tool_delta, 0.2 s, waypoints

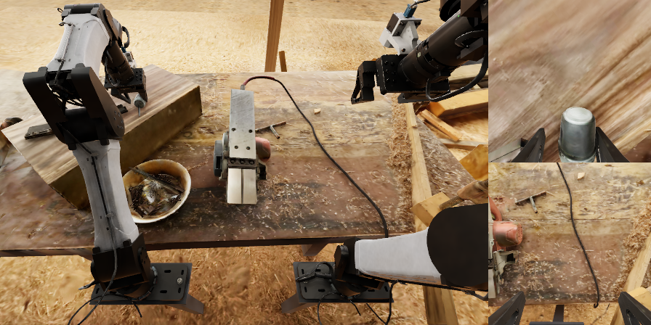R 274 244 363, 0 87 49, 100 0 1, 95. L -342 395 578, -5 97 24, 98 0 19, 49. Camera 561, 1 78 63, 100 -1 0

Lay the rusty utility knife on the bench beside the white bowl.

R499494502501500499500 L500500495500500500499
